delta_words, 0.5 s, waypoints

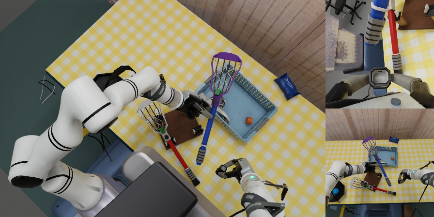R 206 912 -7, -80 60 0, 52 69 49, 28, tips -10 75 128, -9 127 135, -15 89 80, -33 88 75, -52 93 72. L 169 851 174, 79 -4 -61, 31 88 35, 20, tips -7 80 128, -5 125 136, 5 90 80, 22 91 75, 41 97 72. Camera 1110, 0 97 23, 100 0 0

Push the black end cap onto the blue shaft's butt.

R left 75 down 29 near 17 tipnear 19 ccw 13 tipleft 4 close 28t500500500r500500500 L right 0 tipaway 0 close 20t500500500i500499500
